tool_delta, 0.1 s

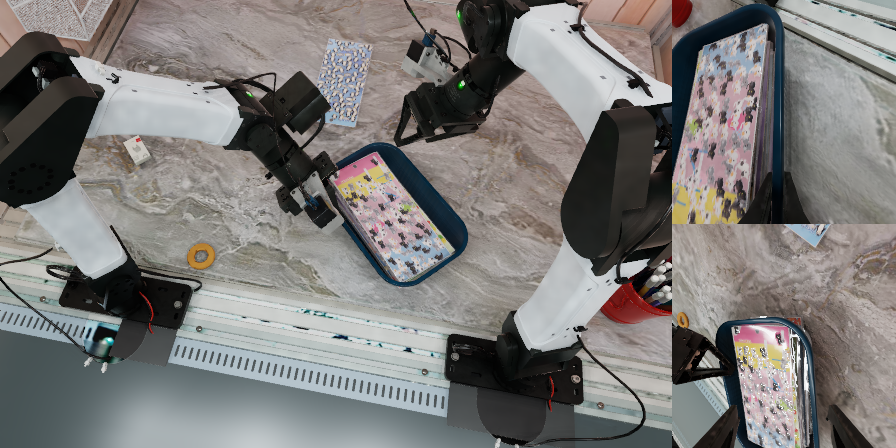R 125 586 422, -49 87 -3, 80 46 40, 64. L 5 664 325, 60 71 -37, -77 38 -52, 8. Camera 725, 0 91 42, 100 0 0

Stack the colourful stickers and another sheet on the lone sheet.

R457486495489489485513 L490501499501494497492
